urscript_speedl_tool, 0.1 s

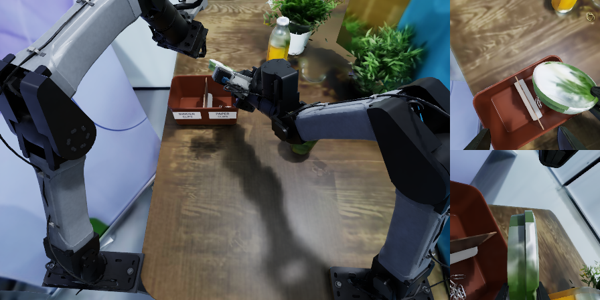R 11 479 526, -53 23 82, 47 -72 51, 21. L -91 407 550, 25 85 46, 88 0 -48, 59. Camera 644, -2 84 54, 100 3 0

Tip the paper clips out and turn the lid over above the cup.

speedl(in_tool([-0.009, 0.009, -0.026, -0.01, 0.00, -1.28]), a=5) # right
rq_move(205) # right
speedl(in_tool([0.000, 0.000, 0.000, 0.00, 0.00, 0.00]), a=5) # left
rq_move(89) # left
